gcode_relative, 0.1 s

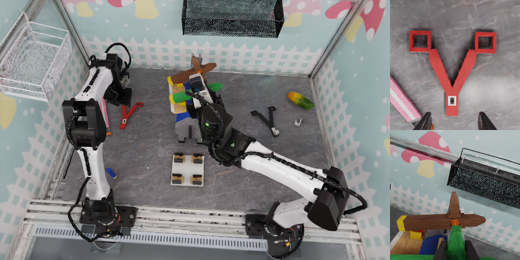R 330 -11 380, 98 21 -1, 20 -94 28, 18. L 446 322 87, 8 0 -100, -9 -100 -1, 45. Camera -145 -12 944, 49 2 -87, 6 -100 1

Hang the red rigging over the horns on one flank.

T1 G91 G1 X9.6 Y12.8 Z-13.2 A-5.4 B-0.3 C-2.3 S0.0
T2 G91 G1 X2.4 Y-0.9 Z1.5 A0.0 B-0.8 C0.0 S44.0
